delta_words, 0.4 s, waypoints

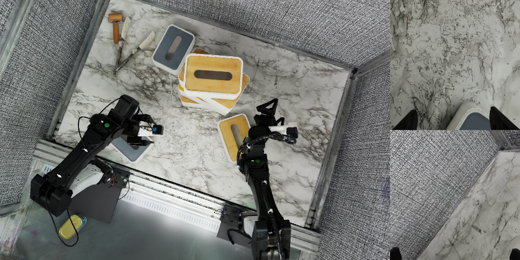R 300 999 174, 62 25 75, 42 70 -58, 93. L -158 1060 101, 57 82 -8, -11 -3 -99, 65. Camera 1199, 0 99 10, 100 0 0

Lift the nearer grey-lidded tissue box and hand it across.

R left 1 down 12 near 14 tipaway 11 cw 8 tipleft 4 open 1 L left 64 down 36 away 2 tipaway 7 cw 31 tipleft 12 close 1
